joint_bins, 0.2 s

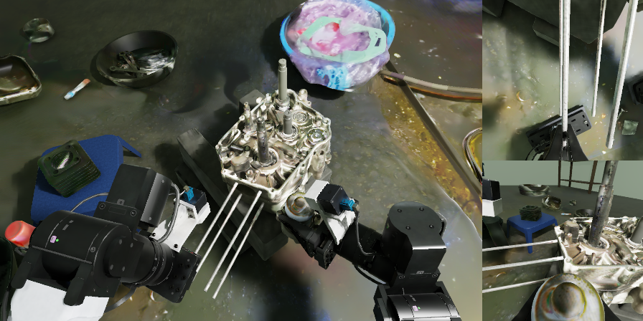R joints 5 40 24 2 -48 -15, 239 -40 249, 58 80 -16, 82 -57 6, 47. L joints -12 53 65 -88 8 11, 140 134 223, 20 -19 -96, -42 -90 9, 6. Camera -15 -7 738, 58 10 -81, 6 -99 -8

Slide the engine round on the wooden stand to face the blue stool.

131 128 128 129 132 129 4 133 129 129 128 128 134 0
